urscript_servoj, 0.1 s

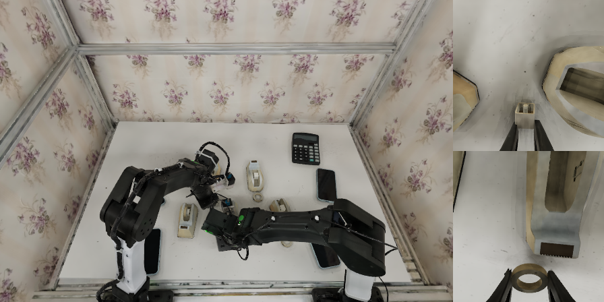R joints 67 108 68 -38 13 55, 178 37 44, 30 13 -95, 21 -98 -6, 36. L joints -28 110 69 -38 11 35, 321 98 22, 8 -25 -97, -90 -43 4, 17. Camera -135 59 870, 64 -2 -77, -1 -100 1
servoj([1.1771, 1.8818, 1.1953, -0.6577, 0.2260, 0.9629]) # right
rq_move(155) # right
servoj([-0.4911, 1.9268, 1.2003, -0.6552, 0.1911, 0.6095]) # left
rq_move(208) # left

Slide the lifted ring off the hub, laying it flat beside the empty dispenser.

servoj([1.1822, 1.9105, 1.1942, -0.7122, 0.2538, 0.9986]) # right
rq_move(183) # right
servoj([-0.4722, 1.9300, 1.1811, -0.6453, 0.1505, 0.6187]) # left
rq_move(247) # left
